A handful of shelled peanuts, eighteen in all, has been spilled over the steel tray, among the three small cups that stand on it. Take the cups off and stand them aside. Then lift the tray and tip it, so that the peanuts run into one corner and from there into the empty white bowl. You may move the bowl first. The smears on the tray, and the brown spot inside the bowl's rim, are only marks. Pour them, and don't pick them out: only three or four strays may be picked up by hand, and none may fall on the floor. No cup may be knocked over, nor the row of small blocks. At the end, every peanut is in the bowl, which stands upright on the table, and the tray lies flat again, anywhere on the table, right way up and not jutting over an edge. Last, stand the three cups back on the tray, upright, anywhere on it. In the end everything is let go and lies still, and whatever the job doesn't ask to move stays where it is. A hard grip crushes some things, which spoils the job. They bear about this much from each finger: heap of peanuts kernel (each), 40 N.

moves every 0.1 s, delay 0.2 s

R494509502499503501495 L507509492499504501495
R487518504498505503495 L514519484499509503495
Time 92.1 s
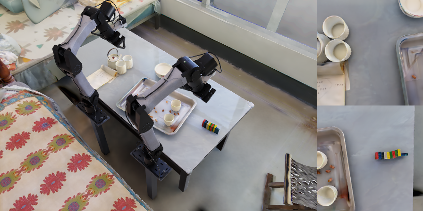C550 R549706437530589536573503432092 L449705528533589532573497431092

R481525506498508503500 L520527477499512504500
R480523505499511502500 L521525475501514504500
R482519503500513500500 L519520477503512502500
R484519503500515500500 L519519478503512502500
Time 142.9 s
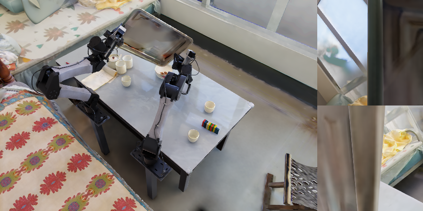C550 R528736547468476592575553540010 L457678533548461578577562484011

R503498501 L499503503
R503498501 L499503503
R503498501 L499503502
R503498501 L499503502
R503498501 L499503502
R503498500 L499503502
R503498500 L500503502
R502498500 L500503501
R502498500 L500502501
R502497500 L499502501
R502497500 L500502501
R502497500 L500502501
R502497500
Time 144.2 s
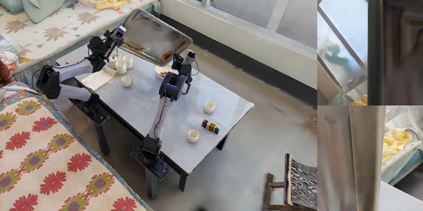C550 R528737547468477592575553539010 L457679533547461579577562484011

R502497500
R503485501496501499490 L500487512494500500491
R503472503491501499490 L500473525488500500491
R504460496483501499490 L501460532482501500491
R506446487480501497490 L501451530479502498491
R508448475478501496490 L500459522477502497491
R509464468475500497490 L502475519474503497491
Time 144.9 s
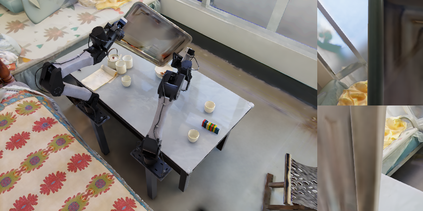C550 R527734549468489594574559532010 L457673542546474585576560477011

R507486461471499498490 L504498515471502499491
R505501457468498500490 L505514513468502500491
R504505452468498500490 L504523506468502500491
R504502449470498500490 L503524500469502499491
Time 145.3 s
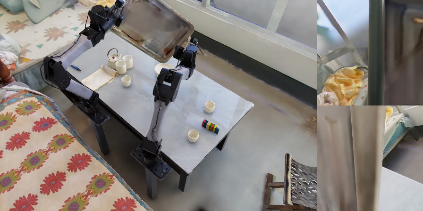C550 R530721541470511595577562517010 L458663550546493589578551464011

R505499446472498499490 L504526492472503499491
R506499444473499499490 L505528488473503498491
R505498454480500499490 L505522487480504498491
R505501453481500500490 L506525485481504499491
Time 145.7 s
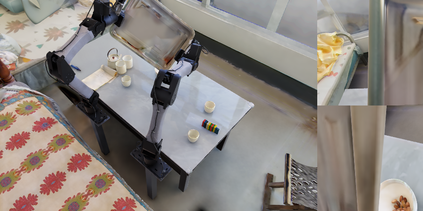C550 R530724528468540586576565498010 L458671552544521588579538452011

R505502452481500500490 L507528482481504498491
R506498456484501500490 L508523483483504498491
R508497454484501499490 L509524480484505497491
R508499452484501499490 L510528478483505497491
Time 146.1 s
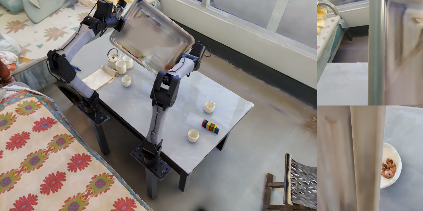C550 R530729516467558575577563486010 L458682550542540582580526446011

R508501452484501499490 L510531477483505497491
R508505451484501499490 L510537475483505497491
R507507452484501499490 L509539474483504497491
R506507453485501499490 L508538472484504497491
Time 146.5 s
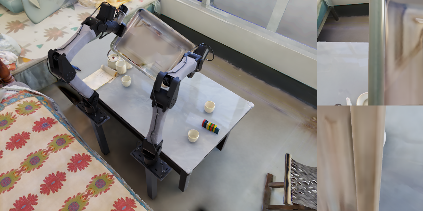C550 R532732504468570564577559475010 L459693546543553573580516442011

R503501463490500500490 L505524475489504497491
R501501465491500500490 L503523474490503497491
R500504464490500500490 L503526472489503497491
R500508460488500500490 L503533470488503498491
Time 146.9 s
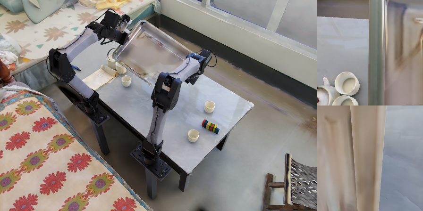C550 R534737493469580552577553465010 L461706541543564563580506440011

R500505466491501501490 L504526475490504498491
R500506466491501501490 L504526475490504498491
R500507466491501501490 L504527474490504498491
R500509462490501501490 L504532471489503497491
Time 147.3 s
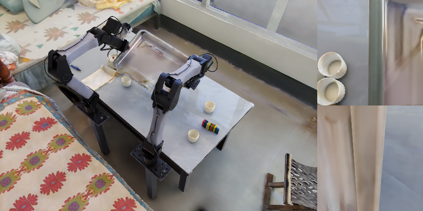C550 R534742484469585542578548460010 L461717535543571556580498440011

R500505469492501501490 L505524476491504497491
R501505470493501500490 L505524476492504497491
R501506470493501500490 L506525476492504497491
R501510466491501500490 L506531472490504497491
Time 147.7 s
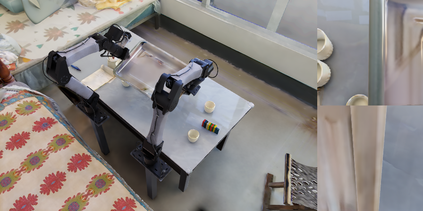C550 R535747476469589532578543455010 L461728528543577548580492441011

R500506472493502501490 L506524477492503497491
R501507473493502501490 L506525477492503497491
R501508472493502500490 L506527476492503497491
R500512469492502500490 L505533473490503497491
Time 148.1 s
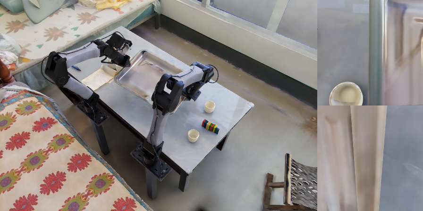C550 R535752469469592524578539452010 L461738522543580541580486442011

R500508475494502500490 L505525478492504498491
R500508478495502500490 L505525480493503497491
R502510479495501500490 L506527480493503497491
R501515475493501500490 L506535476491503497491
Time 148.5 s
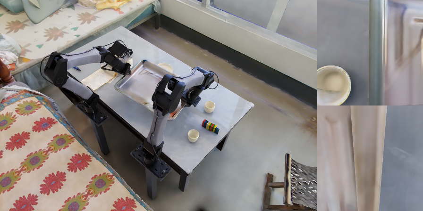C550 R536758461469594515578534448010 L462749516544584533580481444011

R500511478494502501490 L505527480493503498491
R500516480496502501490 L505527481494503498491
R500520481 L505527482496503498491
R500523480498502501490 L505529481496503499491
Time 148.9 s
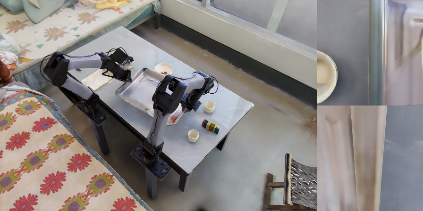C550 R536763456470595509579530446010 L462759511545585528580476445011

R500519483 L505525484497503498491
R502511490 L506516490499502498491
R501510495 L505514494
R501510497 L505513497
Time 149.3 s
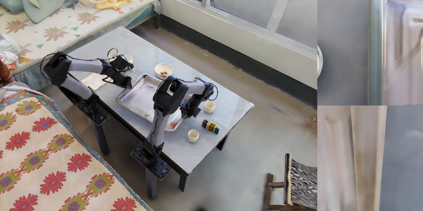C550 R536771451470595506579528445010 L462768506545586525580474445011

R499512497 L503514497
R498512497 L502514496498502500491
R497513496499501503490 L500514496497502501491
R496513496498501503490 L499514495497502501491
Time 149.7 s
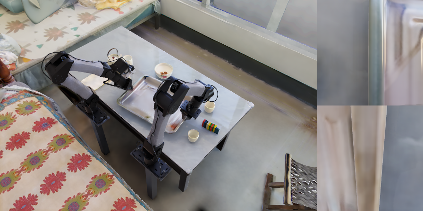C550 R537773451472596508579528445010 L463771507547584526579473444011

R495514496498501503490 L499515495497502502491
R495513496498501503490 L498514495497502501491
R495510496498501503490 L498511495497502502491
R495507496498501503490 L498508494497502502491
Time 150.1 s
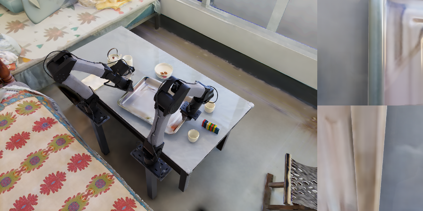C550 R538776451472596508579528445010 L464773507547584526579473444011

R494507496498501504490 L497507494497502502491
R494506495498501504490 L497507494497502502491
R494506495498501504490 L497507494497502502491
R494506496498501504490 L497507494497502502491
R494506496498501504490 L497507495497502502491
R494506496499501503490 L497506495497502502491
R494506497499500503490 L497506494497501502491
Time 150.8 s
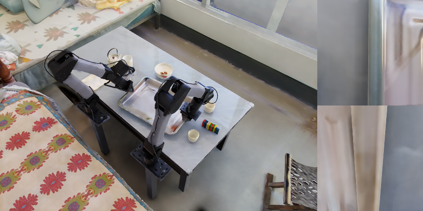C550 R538776451472596508579527445010 L464774507547584526579473444011

R494506497499500503490 L496506494497501502491
R494506496499500504490 L496506494497501502491
R494506496499500504526 L496506494497501502527
R494506496499500504526 L496505494497501502527
R493505498499500504519 L497505494497501501519
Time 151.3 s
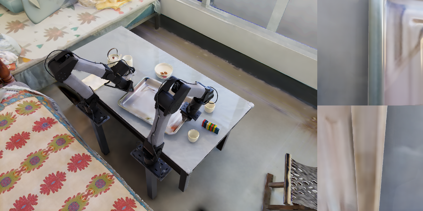C550 R538777451473596508579527445013 L464774507547584526579473444014

R485499503502500507500 L501501493498503500500
R485497506503500507500 L502500493498503499500
R486496506503500507500 L503499494498503499500
R491484505503500506500 L498486492498502499500
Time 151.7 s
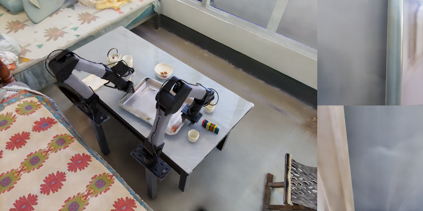C550 R540779448475597504579522443035 L463776508545585526580474446036

R494472504503500506500 L493473491
R499456502503501502500 L490457491500504501500
R505442502504503498500 L489447493500507503500
R506441490504507492500 L487452498500513509500
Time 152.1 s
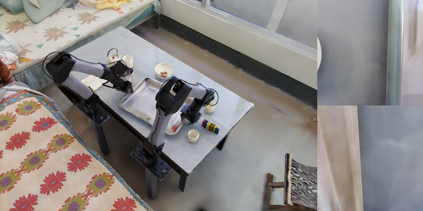C550 R539777448472596504578525443035 L460773506544586525580475446036

R507442479504511488500 L481462502498517514500
R506457464503513485500 L478477510498520518500
R504474455501515484500 L480487516497522519500
R501488464500511489500 L487494509498518513500
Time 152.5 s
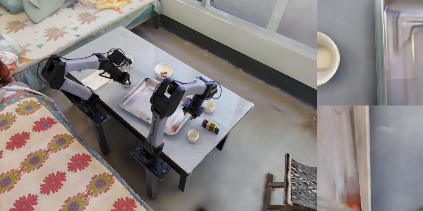C550 R542762447481598510578522441035 L457758508541588524577481439036

R507492471501510487540 L491495510498519511540
R512493477503510485540 L494494512499518509540
R512493476503510485532 L496493518500517508530
R513490485504508486512 L498493513500512505512
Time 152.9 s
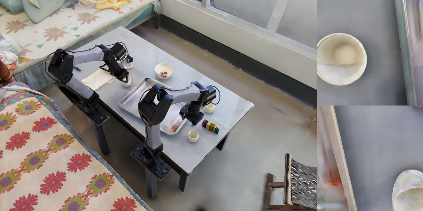C550 R540760434490599510573514433064 L452757513528595516569491429066

R514490490504507487506 L498493510501511504506
R513492491504506488500 L498493510500510504500
R512492490503506488500 L498494512500509505500
R512491491503505489500 L499494511501508504500
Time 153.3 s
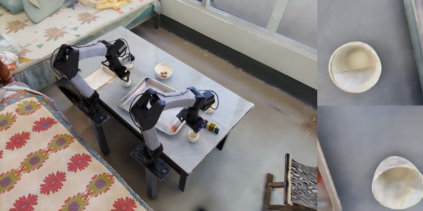C550 R541759427499599511569509428086 L451757518524596513562495422087

R512491493503504489500 L499494510501507504500
R512491493504504489500 L497494509501506504500
R511491493503504489500 L497495510501505504500
R511490493503504489500 L496495510501505504500
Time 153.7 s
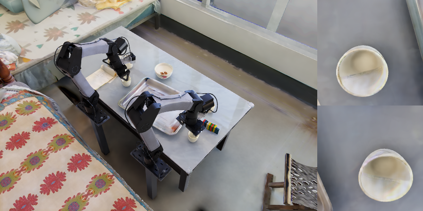C550 R541760423503599511566506425086 L451757520522597511556497418087

R511491496503503490500 L497495508501504504500
R510491499503502492500 L498494507501503503500
R510491501503501493500 L499494505
R510491502503500493500 L499495504
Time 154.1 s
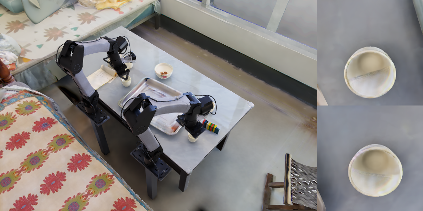C550 R542759420507599511564504423086 L451757522519598511554499416087

R510491502503500493500 L499495503
R510491502503500493500 L499495503
R509492502503501494500 L499496503
R506494502502501495500 L499498502
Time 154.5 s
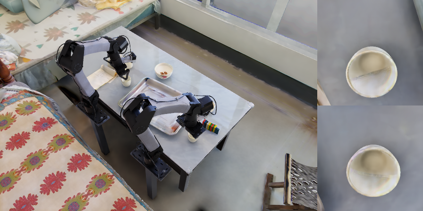C550 R542759420509599511564503423086 L451757523518598511553499415087

R504497501
R502499501
hold
hold
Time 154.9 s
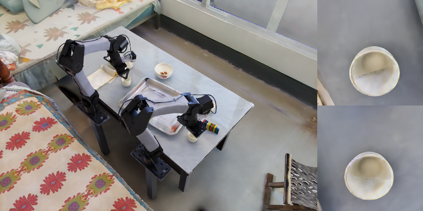C550 R544757421514598513564502423086 L450756523518598511552500415087

hold
hold
R501515502 L503514502
R503528504 L506526504
R504528504 L506529503
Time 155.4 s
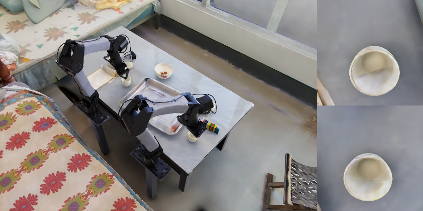C550 R545757421514598514564501423086 L450756523517598511552500415087

R507527506 L506532503
R510523507 L507527504
R508523507 L507526505502499498500
R506521506 L507524504
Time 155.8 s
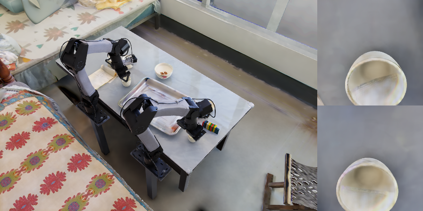C550 R545765421514598513563501423086 L451763524516598509552499415087

R505517506 L507521502
R505515505 L506517501
R503514505 L505516500
R502513504 L505515499
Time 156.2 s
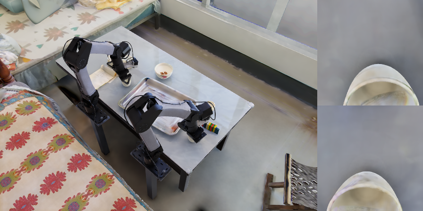C550 R546771422515598513563501423086 L452769525516598510552500415087

R501513504 L504516498
R501513503 L504516498
R500511503 L503514497
R500509502 L503511497
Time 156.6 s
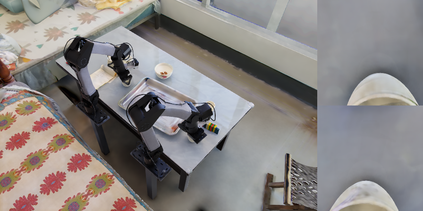C550 R547774423515598514563501423086 L453772526517598510552500415087

R499506502 L502508496
R498506501 L502508496
R497506501499500503500 L501508495
R497506500499500503500 L501508495
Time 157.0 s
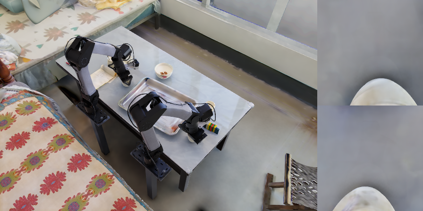C550 R548775423516598514563501423086 L453773527517598511552500415087

R498505500 L500506496
R499502501 L501503498
R499501501
hold
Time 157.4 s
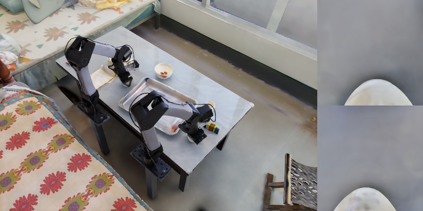C550 R547776423514598513563501423086 L453775526517598510553500415087

hold
hold
R500500500500500500460 L499500500500500500460
R500500500500500500460 L499500500500500500460
